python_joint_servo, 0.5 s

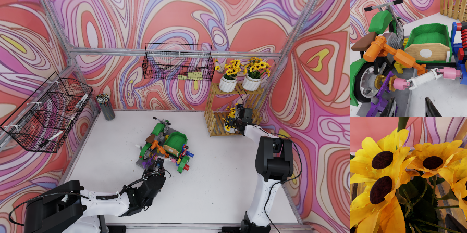R joints -7 121 87 -5 -1 0, 576 -372 98, 77 -8 -63, -11 -99 -1, 84. L joints -62 81 22 32 -47 -6, 265 82 107, 93 -17 -31, -25 -94 -24, 33. Camera -90 15 818, 70 -1 -72, 0 -100 2
right.servo_j([-0.118, 2.106, 1.510, -0.085, -0.009, -0.001])
right.gripper.move(0.084)
left.servo_j([-1.076, 1.414, 0.384, 0.556, -0.826, -0.110])
left.gripper.move(0.033)

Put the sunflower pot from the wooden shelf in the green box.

right.servo_j([-0.118, 2.024, 1.515, -0.170, -0.010, -0.004])
right.gripper.move(0.043)
left.gripper.move(0.031)
